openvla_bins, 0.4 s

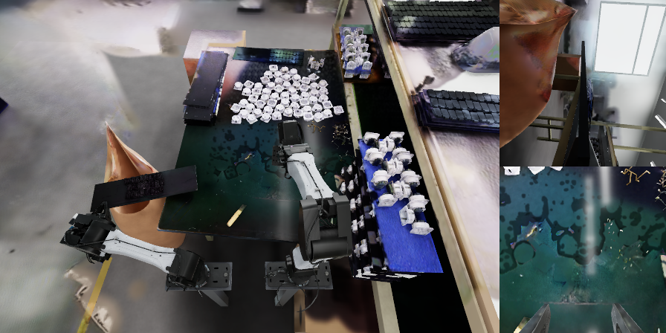R 130 -36 950, 6 -3 100, 100 6 -6, 55. L -595 157 1095, -1 -80 60, -7 -59 -80, 4. Camera 1028, -2 -53 -85

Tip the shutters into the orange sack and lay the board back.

128 128 128 128 128 128 145 99 149 115 125 119 113 0
